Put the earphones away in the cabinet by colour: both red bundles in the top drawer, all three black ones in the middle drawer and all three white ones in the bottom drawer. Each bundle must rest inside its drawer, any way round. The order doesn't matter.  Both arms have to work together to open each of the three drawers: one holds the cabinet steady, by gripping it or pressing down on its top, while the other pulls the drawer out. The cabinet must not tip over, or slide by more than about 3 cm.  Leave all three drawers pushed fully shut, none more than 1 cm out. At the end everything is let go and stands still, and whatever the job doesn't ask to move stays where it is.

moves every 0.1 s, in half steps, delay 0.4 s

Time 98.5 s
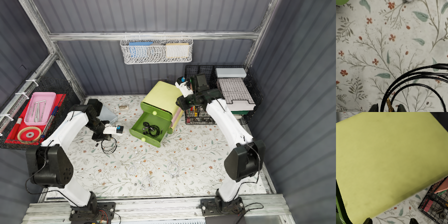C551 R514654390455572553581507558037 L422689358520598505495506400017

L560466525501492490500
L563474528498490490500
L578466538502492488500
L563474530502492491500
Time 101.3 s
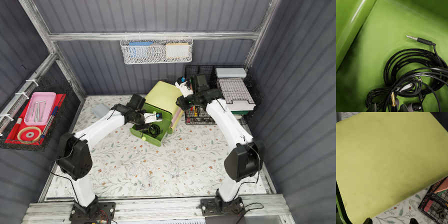C551 R514654390455572553581507558037 L472687380536587534511532406026

R479500522500502500494 L500430500505488491500
R458500543503504500494 L495454490506478484500
R450502555503506500494 L492472485504474483500
R442506556503506500488 L491462482511472475506
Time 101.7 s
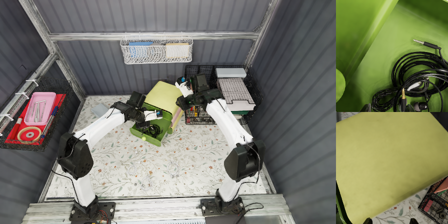C551 R514654390455572553581507558037 L473682382536586536512534407032

R444502560506508500488 L498446487519470469506
R449494557507510501492 L500446487520470467500
R449502557512512502489 L500444482522468461505
R448508558514514502490 L499446473524466457505
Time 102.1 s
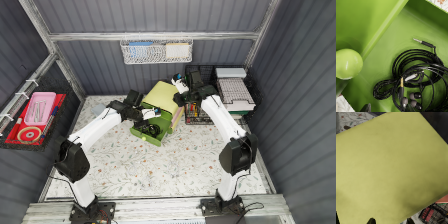C551 R509654396456571555582506557028 L471678379536585538521532408033

R450518555520514504493 L493454459523462454507
R454520558523514507495 L492450457524460450505
R468524544523514507500 L491456458527460447508
R477530536520512507500 L489462457527460444505
